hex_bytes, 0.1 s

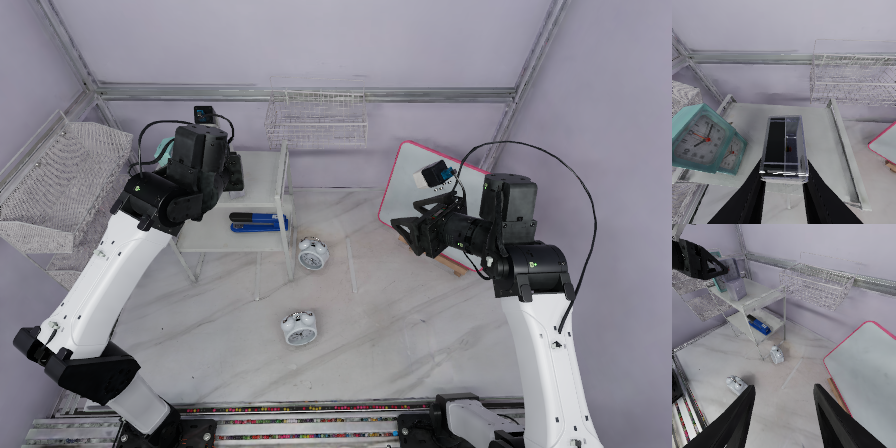R 141 468 413, -60 42 68, 75 0 66, 59. L -223 446 529, -12 44 89, 99 4 12, 35. Camera 879, 1 77 64, 100 -1 0

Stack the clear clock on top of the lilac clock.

80080080080080080057280A822805800800800FFF
